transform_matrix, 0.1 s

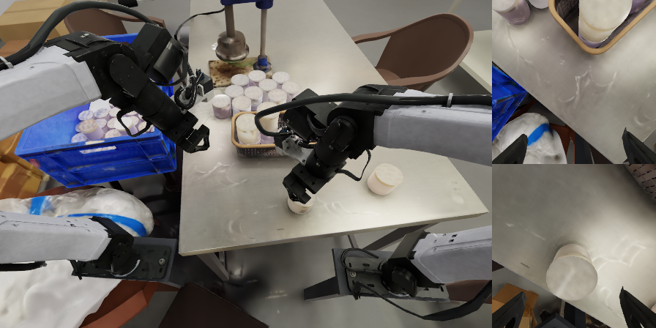R 176 -113 99, 9 10 -99, 73 -69 0, 91. L 250 160 173, 29 -22 -93, -62 -79 0, 91. Camera -80 -1 562, 55 6 -83, 6 -100 -3
right matrix: 0.682 0.726 0.087 0.176 0.720 -0.687 0.097 -0.113 0.130 -0.003 -0.991 0.099; gripper: 0.091
left matrix: 0.734 -0.616 0.287 0.250 -0.574 -0.788 -0.222 0.160 0.363 -0.002 -0.932 0.173; gripper: 0.091

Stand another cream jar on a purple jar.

right matrix: 0.682 0.726 0.082 0.173 0.720 -0.687 0.097 -0.114 0.127 -0.008 -0.992 0.091; gripper: 0.092
left matrix: 0.734 -0.616 0.288 0.250 -0.574 -0.788 -0.222 0.160 0.364 -0.003 -0.931 0.173; gripper: 0.092
